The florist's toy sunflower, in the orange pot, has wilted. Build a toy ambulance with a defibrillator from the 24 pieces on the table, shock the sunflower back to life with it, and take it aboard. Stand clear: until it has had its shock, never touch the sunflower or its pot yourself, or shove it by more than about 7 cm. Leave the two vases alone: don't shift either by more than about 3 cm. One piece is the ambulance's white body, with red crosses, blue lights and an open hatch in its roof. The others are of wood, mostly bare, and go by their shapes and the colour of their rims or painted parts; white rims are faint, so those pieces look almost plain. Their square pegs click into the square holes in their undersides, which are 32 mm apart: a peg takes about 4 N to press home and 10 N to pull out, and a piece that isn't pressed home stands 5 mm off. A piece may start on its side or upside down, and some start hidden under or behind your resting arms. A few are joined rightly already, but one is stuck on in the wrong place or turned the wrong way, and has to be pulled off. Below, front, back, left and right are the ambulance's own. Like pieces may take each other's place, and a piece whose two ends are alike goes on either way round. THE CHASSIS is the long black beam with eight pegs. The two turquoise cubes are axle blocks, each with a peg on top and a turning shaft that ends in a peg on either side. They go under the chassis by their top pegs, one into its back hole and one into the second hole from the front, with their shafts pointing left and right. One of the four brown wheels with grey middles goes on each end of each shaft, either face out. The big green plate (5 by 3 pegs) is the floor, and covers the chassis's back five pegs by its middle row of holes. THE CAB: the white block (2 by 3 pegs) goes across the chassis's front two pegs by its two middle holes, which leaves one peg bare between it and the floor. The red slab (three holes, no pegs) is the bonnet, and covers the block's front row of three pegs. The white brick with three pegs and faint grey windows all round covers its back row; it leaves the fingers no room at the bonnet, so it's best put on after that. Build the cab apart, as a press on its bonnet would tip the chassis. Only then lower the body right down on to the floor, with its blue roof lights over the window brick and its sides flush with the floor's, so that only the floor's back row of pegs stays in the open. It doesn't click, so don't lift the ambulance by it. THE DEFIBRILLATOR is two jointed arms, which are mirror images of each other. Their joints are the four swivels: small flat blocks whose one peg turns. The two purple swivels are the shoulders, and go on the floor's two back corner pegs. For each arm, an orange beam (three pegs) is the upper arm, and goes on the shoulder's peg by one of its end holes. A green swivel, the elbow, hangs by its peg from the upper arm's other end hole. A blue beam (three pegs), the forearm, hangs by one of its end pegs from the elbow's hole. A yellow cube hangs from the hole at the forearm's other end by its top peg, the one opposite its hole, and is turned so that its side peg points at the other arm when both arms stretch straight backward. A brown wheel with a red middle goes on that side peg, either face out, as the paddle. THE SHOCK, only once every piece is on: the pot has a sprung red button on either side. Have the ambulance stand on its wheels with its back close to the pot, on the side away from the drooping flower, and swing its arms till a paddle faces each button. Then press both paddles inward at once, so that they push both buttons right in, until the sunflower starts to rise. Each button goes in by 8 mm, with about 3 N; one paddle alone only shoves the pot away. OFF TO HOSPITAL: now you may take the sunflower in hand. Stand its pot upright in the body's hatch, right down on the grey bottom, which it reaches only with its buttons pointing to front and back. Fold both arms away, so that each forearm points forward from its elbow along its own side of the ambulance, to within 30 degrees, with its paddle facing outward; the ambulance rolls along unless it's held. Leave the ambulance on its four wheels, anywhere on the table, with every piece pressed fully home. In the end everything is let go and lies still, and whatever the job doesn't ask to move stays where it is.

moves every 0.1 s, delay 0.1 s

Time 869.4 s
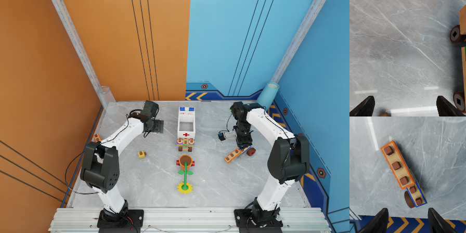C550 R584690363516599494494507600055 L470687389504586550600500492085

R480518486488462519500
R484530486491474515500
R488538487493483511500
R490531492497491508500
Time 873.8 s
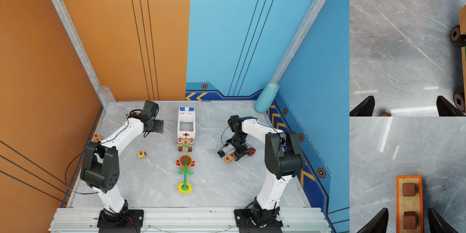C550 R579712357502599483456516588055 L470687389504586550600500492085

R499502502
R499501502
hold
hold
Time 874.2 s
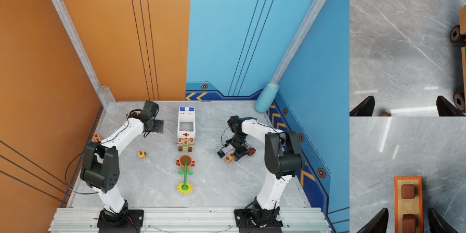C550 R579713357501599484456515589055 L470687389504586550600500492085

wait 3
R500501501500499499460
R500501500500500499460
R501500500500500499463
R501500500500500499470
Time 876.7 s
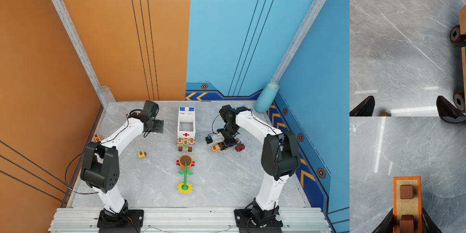C550 R556697364479597490476505597031 L470687389504586550600500492085

R451467508500517517490
R450466510501517517490
R450467512502517517490
R453469513502516517490
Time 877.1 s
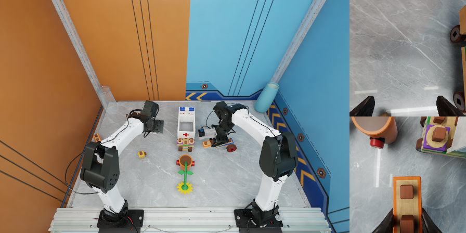C550 R546691365469595493489504599031 L470687389504586550600500492085

R460472512503513515490
R465478513503512514490
R468483513504510513490
R469485512504509513490
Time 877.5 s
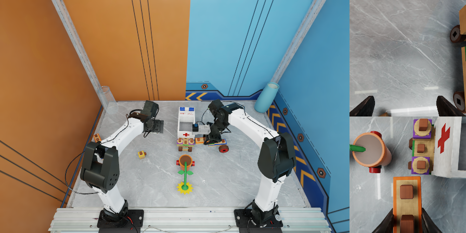C550 R536688367460592497502504600031 L470687389504586550600500492085

R472487511504507512490
R477488508503505511490
R482492506503503509490
R486495505503502508490
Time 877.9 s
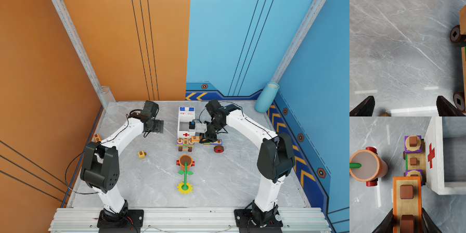C550 R532687369456590501508503600031 L470687389504586550600500492085

R488497504503501507490
R488497504503500507490
R488495505504500507490
R487493505504499507490
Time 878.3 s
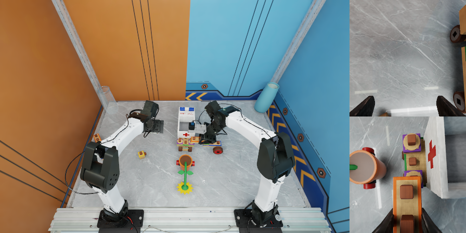C550 R531690369456590501509504600031 L470687389504586550600500492085

R488491504504499507490
R488489504503499507490
R489489504503499507490
R489489503503499507490
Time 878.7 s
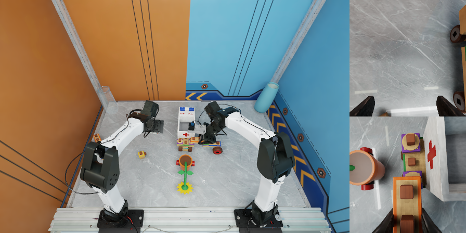C550 R531691369456590501509503600031 L470687389504586550600500492085

R489489503503499507490
R489489503503499506490
R489488503503499506490
R489488503503499506490
R489488503503499506490
R489488503503499506490
R489488503503499506490
R490489504503500506490
R493490504503500505490
R496491503502500504490
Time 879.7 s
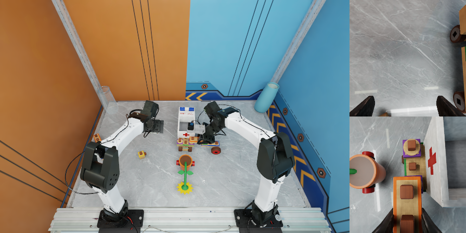C550 R529690369453588502509503600031 L470687389504586550600500492085

R497492502502500503490
R498492502
R499493502
R499493502
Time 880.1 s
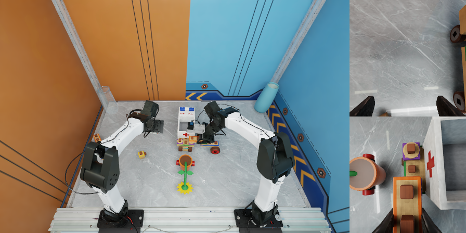C550 R528690370452587502508503600031 L470687389504586550600500492085

R499493502
R499493502
R499493502
R499493502
R499493502
R499493502
R500497503503500501490
R500499504503500501490
R501503505504499501490
R502504503
R503506503
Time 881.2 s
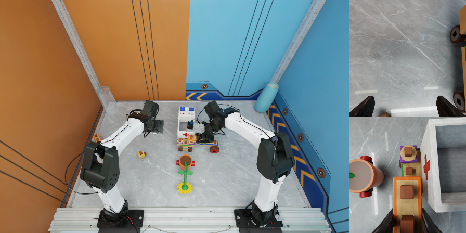C550 R528690371451587504508501600031 L470687389504586550600500492085

R503506504503499501490
R503507504503499501490
R503506502
R502503502
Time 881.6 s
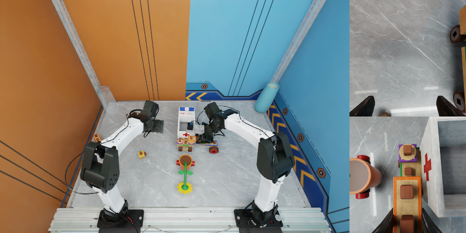C550 R528692371450587504508500600031 L470687389504586550600500492085

R502501502
R503501501
R503501500
R503502500
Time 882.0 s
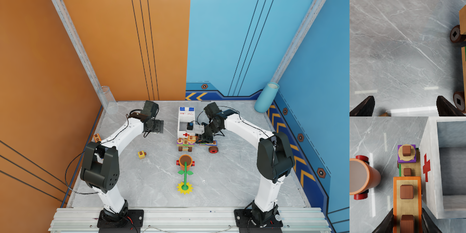C550 R527692371450586505508498600031 L470687389504586550600500492085

R503502500
R503502500
R503502500
R503502500
R503501500
R503501500
R503501500
R503501500
R503500500
R503500500
R503500500
R502499500
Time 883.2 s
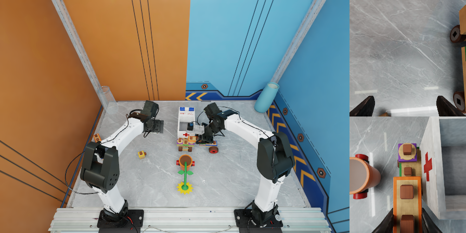C550 R528693371450586505507498600031 L470687389504586550600500492085

R502499500
R502499501
R502499501
R502499501
R502499501
R502499501
R502499500
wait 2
R500498500
R500498500
R501498501
R502498501501499499490
R502498501
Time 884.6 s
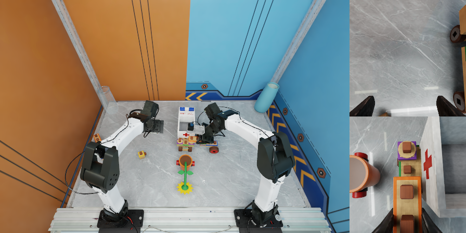C550 R528693372450586505507498600031 L470687389504586550600500492085

R501498501
R501498501
R501498501
R501498501
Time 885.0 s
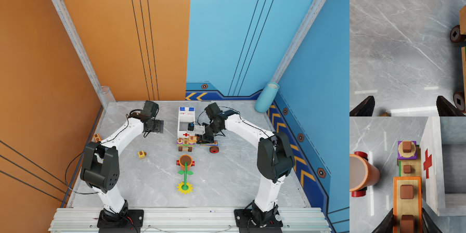C550 R529693372450586505506498600031 L470687389504586550600500492085

R501498501
R501498501
R500498501
R500498501
R500498502
hold
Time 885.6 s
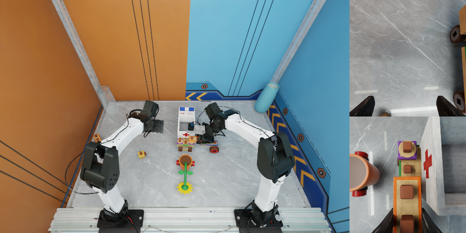C550 R529693371450586505506498600031 L470687389504586550600500492085

hold
hold
hold
hold
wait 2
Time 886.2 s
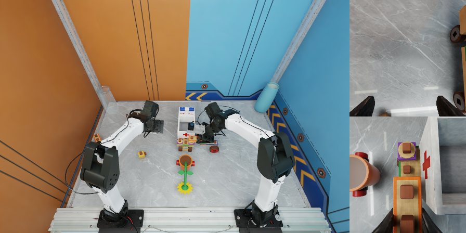C550 R529692372450586505506497600031 L470687389504586550600500492085

hold
hold
R502502501500501500490
R501502500
R501502500
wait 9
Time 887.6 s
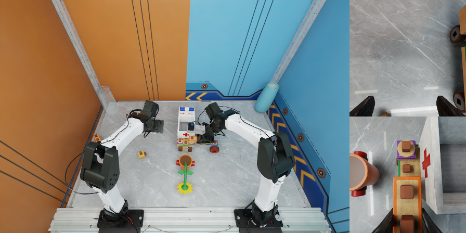C550 R529693372450586505506497600031 L470687389504586550600500492085

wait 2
R500501500
R500503500499501499490
R501504500
R500506500498500499490
R501509499498500498490
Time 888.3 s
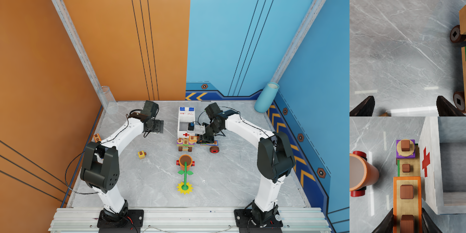C550 R529693372450587506507498600031 L470687389504586550600500492085

R502511498497500498490
R503513497496500497490
R504515496496500496490
R504514497496500496490
R503514496496500497490
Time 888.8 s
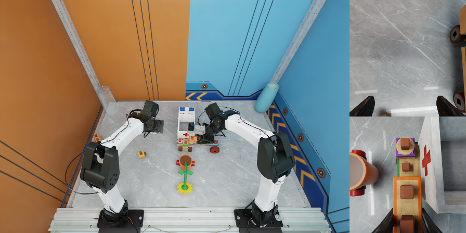C550 R529694372451587506507498600031 L470687389504586550600500492085

R504516496496500497490
R504518496495500496490
R507523493494500494490
R510527490492501492490
R513532487491501490490
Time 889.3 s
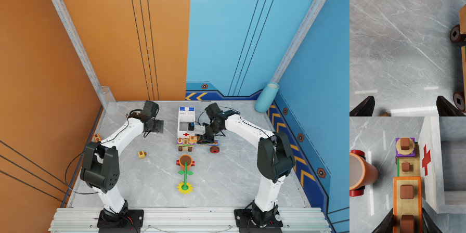C550 R529694372451587506507497600031 L470687389504586550600500492085

R516536485489501488490
R519540482488501486490
R522544480486501484490
R521544479486501485490
R521543479486501485490
R516537483488500488490
R512531486490500490490
R509525489492500493490
R505520492494500495490
R502515495496499497490
R499510497497499499490
R500510496497499499490
R500510496497499499490
R500510496497499498490
R500510496497499498490
R500510496497499498490
R500510496497499498490
R500510496496499498490
R500510496496499498490
R501510497497499498490
R501510497497499498490
R501510497497499498490
R501510497497499498490
R501510497497499498490
R501510497497500498490
R501510497497500499490
R501510497497500499490
R502510497497500499490
R501510497497500499490
R501510497497500499490
R501510497497499498490
R501510497497499498490
R501510497497500499490
R501510497497500499490
R501509497497500499490
R501510497497500499490
R500506496497500498490
R500503496497499498490
R500503496497500499490
R500503496497500499490
R499503496
R499503496497500499490
R499503495497500499490
R498503495
R498503495
R498504495
R498504495
R498504494497500499490
R498504494497500499490
R498504494497500499490
R498505494497500498490
R498504494497500499490
R498504494497500499490
R498504494497500499490
R498504494497500499490
R498505494497500498490
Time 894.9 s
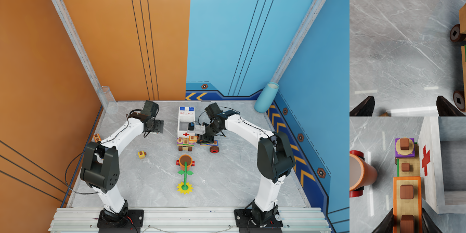C550 R529694372451587507508497600031 L470687389504586550600500492085

R499504494497499499490
R500503496
hold
hold
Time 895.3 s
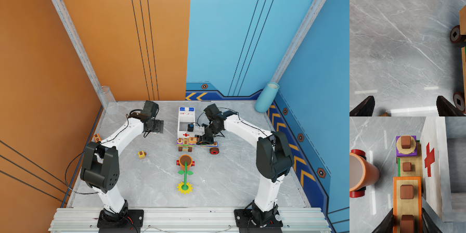C550 R529695371452587504508499600031 L470687389504586550600500492085

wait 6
R499499501
hold
hold
hold
hold
hold
R503506499500500498490
R506514497500500496490
R509518495499500494490
R512522492497501492490
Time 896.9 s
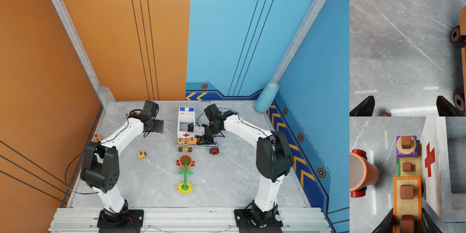C550 R529695371452587504507500600031 L470687389504586550600500492085

R515524491496501491490
R517526488494501489490
R520530486493501487490
R523534483491501485490
R526538480490502483490
R529542477488502482490
R529542478488502482490
R529542478488501482490
R523534482491501485490
R517527487494501489490
R513520491496501492490
R508514494498500494490
R504507498500500497490
R500500502502500500490
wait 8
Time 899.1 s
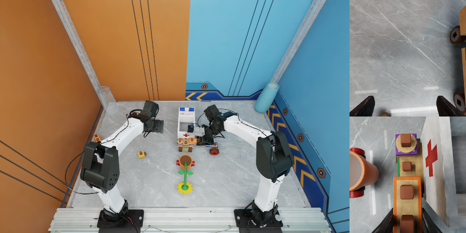C550 R529696371451587504507499600031 L470687389504586550600500492085

hold
hold
hold
R500500499500505499490
R500500498500509500490
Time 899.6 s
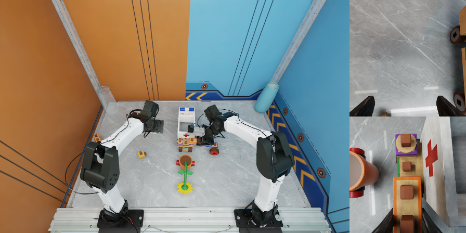C550 R529696371451587505507499600031 L470687389504586550600500492085

R500500497500514500490
R499500497499518499490
R499499496499520499490
R499499496498522499490
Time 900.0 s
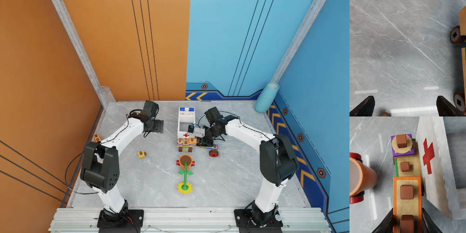C550 R529696370452587513521497598031 L470687389504586550600500492085

R499500496498523499490
R498500496498524499490
R498500497499525500490
R498500497499525500490
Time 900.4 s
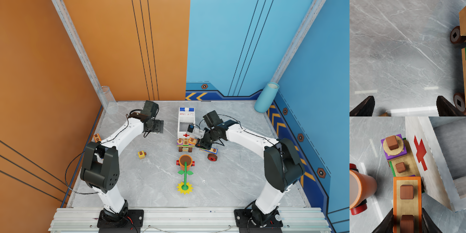C550 R529696368456587522541497591031 L470687389504586550600500492085

R498500497498524500490
R497500498498523500490
R498500498498521500490
R498500498499520501490
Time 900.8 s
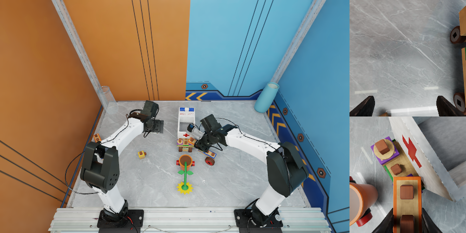C550 R528696367461587529557497582031 L470687389504586550600500492085

R498500499499514501490
R499500500499509501490
R500500500499505500490
R500500500500503500490
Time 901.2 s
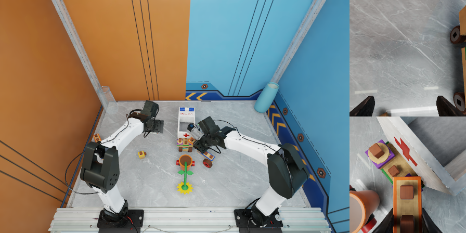C550 R527696366465587533566498575031 L470687389504586550600500492085

R499500500
hold
hold
hold
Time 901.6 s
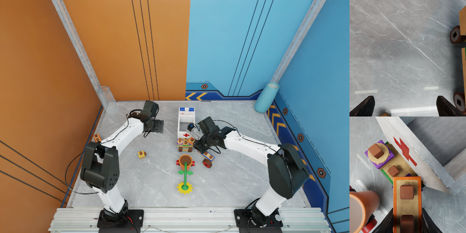C550 R527696366465587534567498574031 L470687389504586550600500492085

R500500500499502500515
R500500500499502500515
R500500500499501500514
R498498501
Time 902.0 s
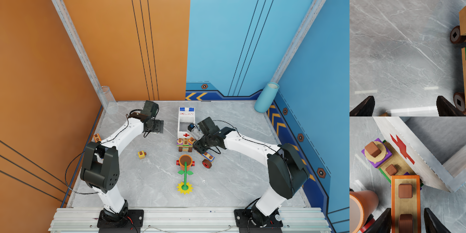C550 R528697366467588534568497573045 L470687389504586550600500492085

R497497501
R497497502
R499489499
R503481496
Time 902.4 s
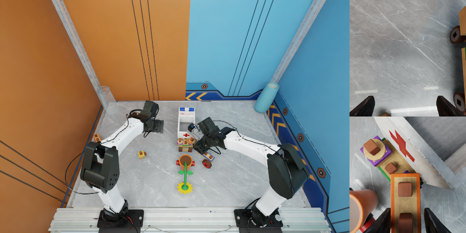C550 R529697366468588534568497573045 L470687389504586550600500492085

R506471493
R507461492502500504500
R506459494503500504500
R504462497503500504500
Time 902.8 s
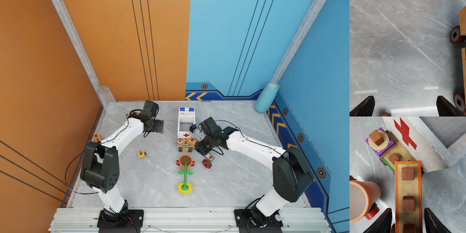C550 R531694362469589532568497573045 L470687389504586550600500492085

R500472500502500504500
R499480503502500504500
R497483504502500504500
R496482505503500504500
